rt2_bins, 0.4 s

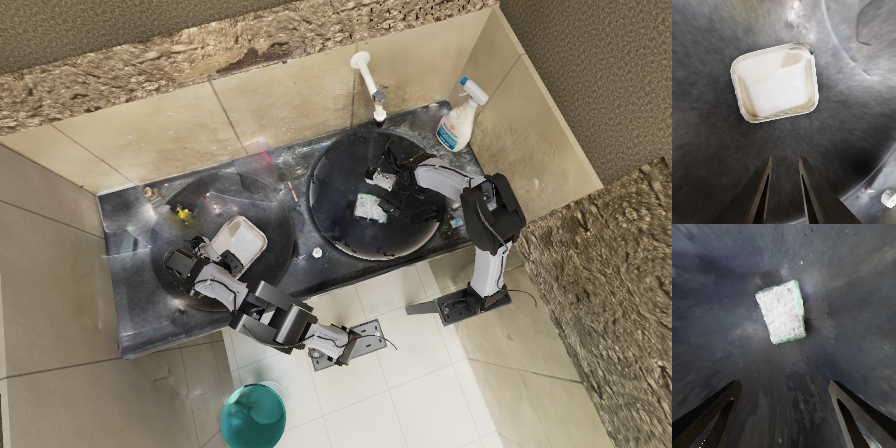R 369 -88 -5, 6 9 -99, 68 -74 -3, 92. L 312 439 29, 32 -11 -94, 38 -89 23, 31. Camera 69 201 1025, 26 -9 -96, -31 -95 0

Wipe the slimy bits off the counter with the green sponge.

0 139 144 94 121 136 148 0 133 150 99 121 130 138 171
